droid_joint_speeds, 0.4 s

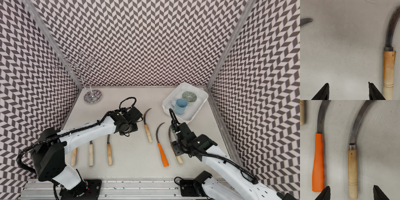R joints 32 56 40 -53 4 9, 186 -204 113, 32 13 -94, 37 -93 0, 52. L joints -45 99 72 -47 -17 -61, 296 73 106, 38 1 -92, 28 -95 10, 50. Camera -42 -58 798, 63 1 -78, 0 -100 -1

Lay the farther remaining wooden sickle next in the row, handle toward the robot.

[0.00, -0.01, 0.00, 0.00, 0.00, 0.01, 0.45, -0.20, 0.50, 0.70, -0.04, 0.01, -0.04, 0.47]
